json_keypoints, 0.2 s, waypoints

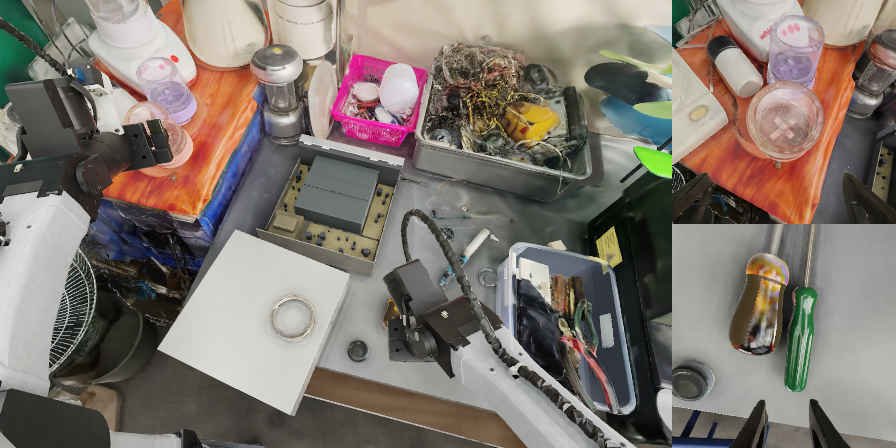R 222 -118 54, 13 0 -99, 9 -100 1, 32. L 464 376 277, 80 23 -56, 30 -95 3, 93. Camera 84 9 699, 50 4 -86, 9 -100 1
{"right": {"points": [206.8, -117.8, 173.0, 220.1, -92.1, 53.7, 224.9, -143.6, 54.3]}, "left": {"points": [368.3, 348.1, 343.8, 480.5, 322.1, 278.0, 446.9, 430.1, 275.2]}}

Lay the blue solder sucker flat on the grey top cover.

{"right": {"points": [208.5, -120.9, 176.8, 226.3, -94.9, 58.1, 229.2, -147.8, 58.7]}, "left": {"points": [368.8, 348.7, 343.8, 480.9, 322.2, 278.0, 447.3, 430.3, 274.5]}}
